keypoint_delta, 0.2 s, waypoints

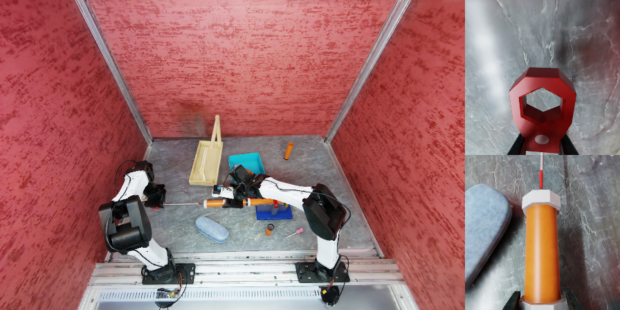R -38 805 385, -63 78 -1, -3 -1 100, 36. L -331 816 384, 9 100 0, 1 0 100, 26. Camera 888, 0 77 64, 100 0 0

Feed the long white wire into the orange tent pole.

R500500500499500536501500464 L504506502499501465500499517
